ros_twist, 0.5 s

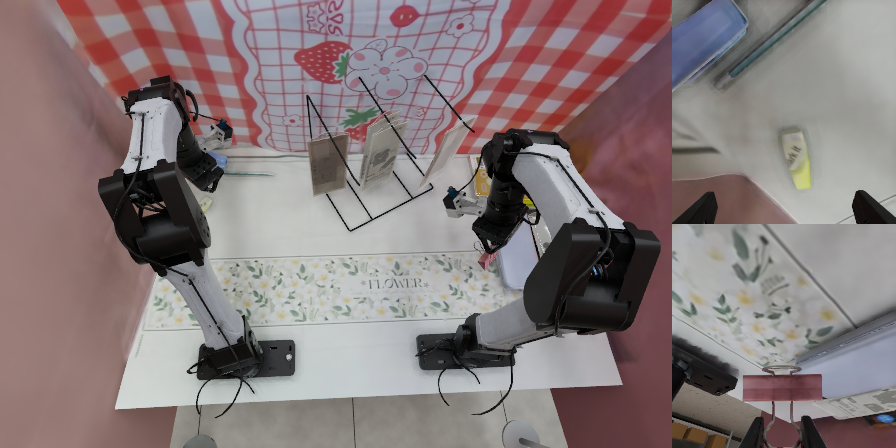R 199 -290 123, -34 -16 -93, 69 -71 -13, 23. L 396 349 101, 0 10 -100, -65 -76 -7, 82. Camera -30 55 799, 39 -3 -92, -4 -100 1

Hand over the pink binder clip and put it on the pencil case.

right_twist: {linear: {x: -0.019, y: -0.054, z: -0.011}, angular: {x: -0.29, y: 0.02, z: 0.61}}
right_gripper: {position: 0.017}
left_twist: {linear: {x: -0.002, y: 0.002, z: -0.039}, angular: {x: -0.01, y: 0.01, z: 0.00}}
left_gripper: {position: 0.083}
